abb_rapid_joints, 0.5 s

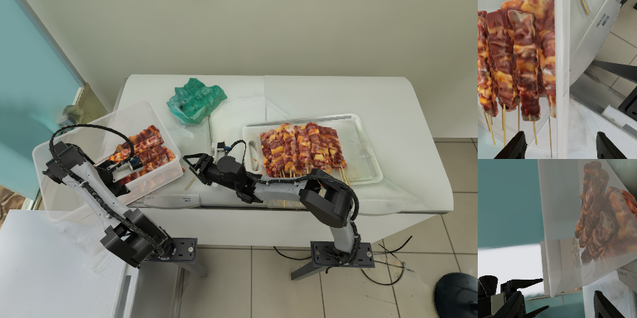R joints 65 116 71 35 0 90, 254 225 183, 42 89 -16, -7 -15 -99, 61. L joints 48 72 75 -88 17 107, 167 424 204, 27 -14 -95, -84 -52 -16, 61. Camera -151 34 973, 47 3 -88, 3 -100 -2
T_ROB_R: MoveAbsJ [64.7,115.9,71.4,35.4,-0.1,89.9], vmax, fine, tool0;
T_ROB_R: g_MoveTo 60.7;
T_ROB_L: MoveAbsJ [48.5,71.9,74.6,-88.5,17.3,107.3], vmax, fine, tool0;
T_ROB_L: g_MoveTo 60.7;

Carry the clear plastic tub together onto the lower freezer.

T_ROB_R: MoveAbsJ [64.9,123.7,84.4,30.0,0.0,90.0], vmax, fine, tool0;
T_ROB_R: g_MoveTo 60.2;
T_ROB_L: MoveAbsJ [48.4,69.9,62.9,-76.8,17.7,107.8], vmax, fine, tool0;
T_ROB_L: g_MoveTo 60.3;
